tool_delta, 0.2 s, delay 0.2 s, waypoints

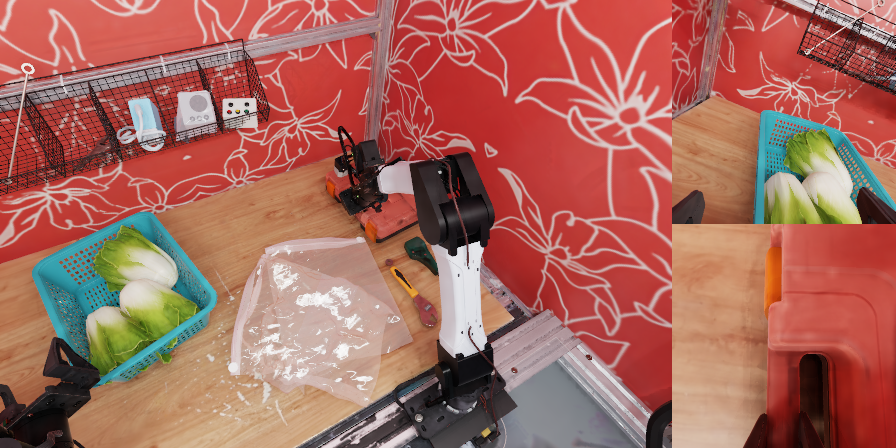R 47 703 701, -26 83 49, 84 -5 54, 20. L -431 528 191, -59 3 80, 74 -36 56, 94. Camera 742, 1 75 67, 100 -1 0

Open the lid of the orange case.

R511501483510501507489 L500500500
